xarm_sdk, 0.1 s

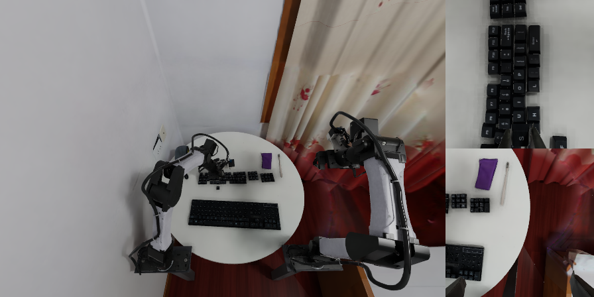R 275 -347 319, 46 2 -89, 3 -100 -1, 92. L 389 64 65, 6 -51 -86, -100 -3 -6, 16. Camera -127 53 883, 65 1 -76, -1 -100 -2
right.set_servo_cartesian([275.0, -347.1, 319.1, -179.4, -27.6, 1.6])
right.set_gripper_position(850)
left.set_servo_cartesian([389.5, 64.3, 65.3, -176.2, -30.9, -90.4])
left.set_gripper_position(144)

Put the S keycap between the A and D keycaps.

right.set_servo_cartesian([275.1, -347.0, 319.3, -179.5, -27.7, 1.7])
left.set_servo_cartesian([381.8, 102.4, 67.3, -176.2, -30.8, -92.1])
left.set_gripper_position(106)
